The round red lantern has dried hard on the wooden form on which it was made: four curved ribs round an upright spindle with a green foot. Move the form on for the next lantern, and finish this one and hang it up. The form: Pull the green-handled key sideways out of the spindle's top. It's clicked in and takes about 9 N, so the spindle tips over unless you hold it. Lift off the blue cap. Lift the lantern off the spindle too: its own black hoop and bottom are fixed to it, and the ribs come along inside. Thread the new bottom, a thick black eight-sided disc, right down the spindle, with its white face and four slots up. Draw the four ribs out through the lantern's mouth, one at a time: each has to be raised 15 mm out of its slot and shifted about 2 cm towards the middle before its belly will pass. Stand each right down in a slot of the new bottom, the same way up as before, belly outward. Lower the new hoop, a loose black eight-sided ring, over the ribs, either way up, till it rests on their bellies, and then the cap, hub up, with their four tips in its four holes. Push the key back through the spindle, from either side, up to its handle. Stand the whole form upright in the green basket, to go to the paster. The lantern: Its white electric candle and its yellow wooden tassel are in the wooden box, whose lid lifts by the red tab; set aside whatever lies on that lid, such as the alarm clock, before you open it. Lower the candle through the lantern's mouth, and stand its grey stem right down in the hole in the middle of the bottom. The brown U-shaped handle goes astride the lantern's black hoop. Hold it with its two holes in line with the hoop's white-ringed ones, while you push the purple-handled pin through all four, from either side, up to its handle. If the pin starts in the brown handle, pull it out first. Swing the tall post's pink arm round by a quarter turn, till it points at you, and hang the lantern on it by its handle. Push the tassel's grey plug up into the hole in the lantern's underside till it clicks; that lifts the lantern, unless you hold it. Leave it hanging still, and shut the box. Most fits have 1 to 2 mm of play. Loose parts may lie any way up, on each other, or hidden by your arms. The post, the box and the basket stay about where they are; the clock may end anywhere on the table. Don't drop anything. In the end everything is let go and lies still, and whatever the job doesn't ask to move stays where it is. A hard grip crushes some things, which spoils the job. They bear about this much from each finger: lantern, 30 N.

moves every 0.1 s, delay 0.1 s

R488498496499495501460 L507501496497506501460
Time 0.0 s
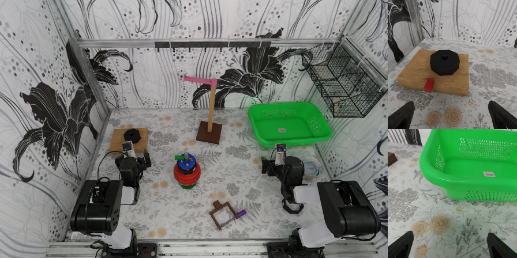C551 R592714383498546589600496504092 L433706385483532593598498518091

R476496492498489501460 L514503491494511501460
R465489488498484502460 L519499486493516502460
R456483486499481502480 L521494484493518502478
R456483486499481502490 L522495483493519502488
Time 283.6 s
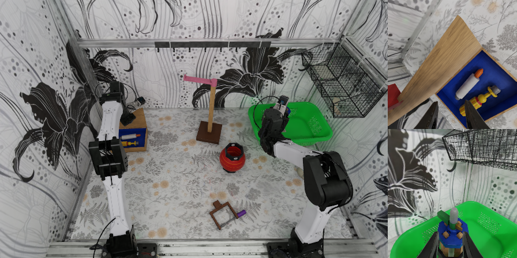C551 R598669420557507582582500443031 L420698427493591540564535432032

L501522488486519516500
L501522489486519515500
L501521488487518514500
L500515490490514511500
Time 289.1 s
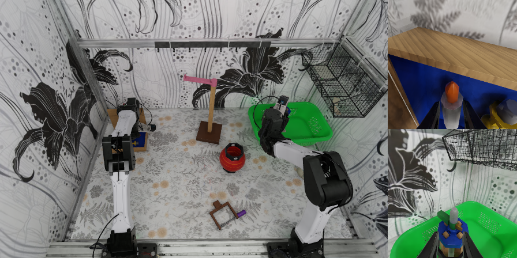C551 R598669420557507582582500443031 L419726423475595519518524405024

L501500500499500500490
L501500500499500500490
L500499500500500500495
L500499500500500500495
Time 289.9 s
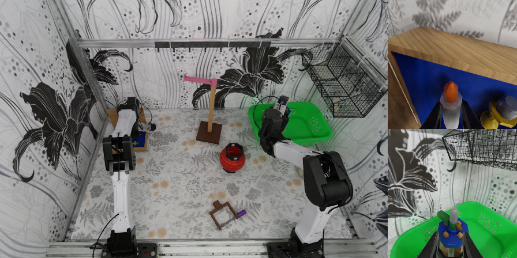C551 R598669420557507582582500443031 L419723423475595517518522404023

L520459489500502492500
L534461482499504487500
L544468474497505483500
L549461473500506482500
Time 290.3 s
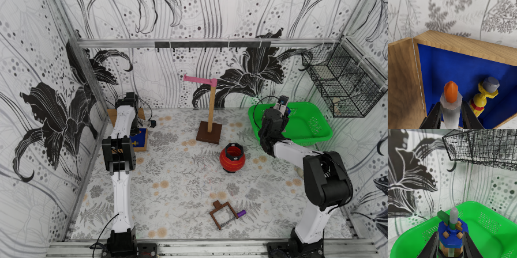C551 R598669420557507582582500443031 L424718419483597514518517403023

L550456475503505481500
L537460484505503485500
L535463486505502485500
L536467483503503484500
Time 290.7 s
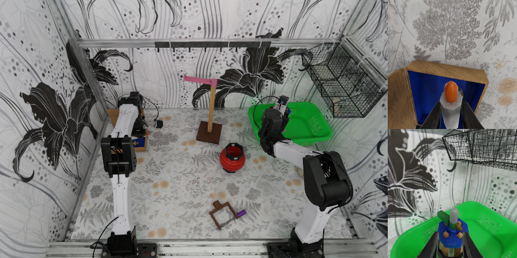C551 R598669420557507582582500443031 L436712413496599514515514402023

L541468477501503483500
L535467483503503486500
L538464482503503485500
L539464479503503483500
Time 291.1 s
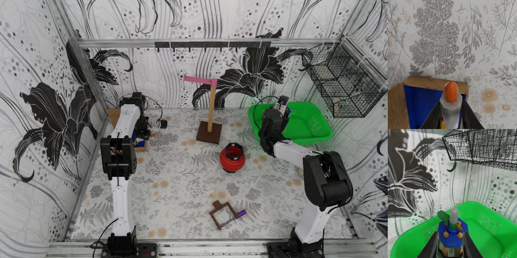C551 R598669420557507582582500443031 L445709409508599512513511401023

L543464474501503481500
L535467480502502485500
L537466482503503484500
L539466479502503483500
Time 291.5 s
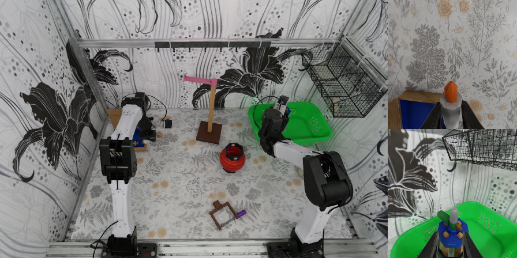C551 R598669420557507582582500443031 L455704403522597510510508401023

L543465474501504481500
L535467481502503484500
L538466481503503483500
L540468479502503482500
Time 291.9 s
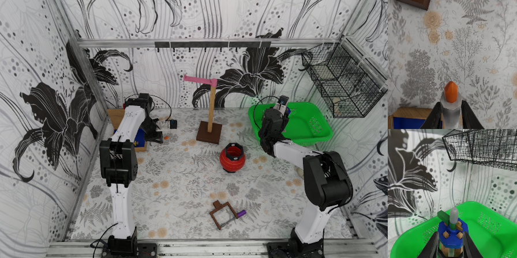C551 R598669420557507582582500443031 L464700398533594508508505400023

L545468474502504480500
L537469482503503483500
L538469483504503482500
L540471482504503481500
